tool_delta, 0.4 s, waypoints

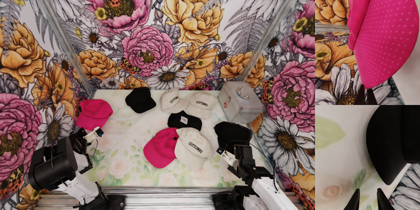R 426 759 241, 36 82 44, 58 -56 59, 27. L -426 692 399, -35 22 91, 17 97 -17, 5. Camera 795, 0 76 64, 100 0 0

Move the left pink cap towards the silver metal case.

R500500500500500500501 L612549414479475486495
